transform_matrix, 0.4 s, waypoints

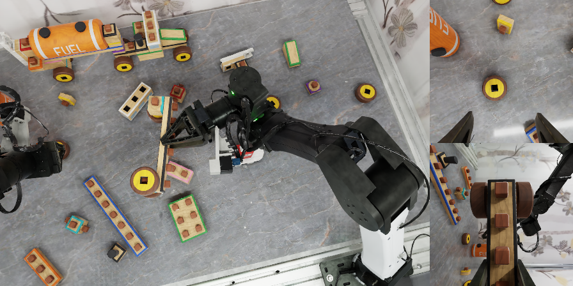R 343 60 172, -30 96 0, 0 0 100, 31. L 402 337 106, 48 -8 -87, -13 -99 2, 71. Camera 162 7 759, 26 -6 -96, -22 -98 0
right matrix: -0.955 -0.002 -0.296 0.343 -0.296 0.001 0.955 0.060 -0.001 1.000 -0.002 0.172; gripper: 0.031
left matrix: 0.867 -0.127 0.483 0.402 -0.102 -0.992 -0.077 0.337 0.489 0.018 -0.872 0.106; gripper: 0.071

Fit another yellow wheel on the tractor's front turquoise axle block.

right matrix: -0.955 -0.003 -0.296 0.343 -0.296 0.001 0.955 0.060 -0.003 1.000 -0.002 0.172; gripper: 0.000
left matrix: 0.866 -0.019 0.499 0.416 -0.016 -1.000 -0.010 0.351 0.499 0.000 -0.867 0.066; gripper: 0.072
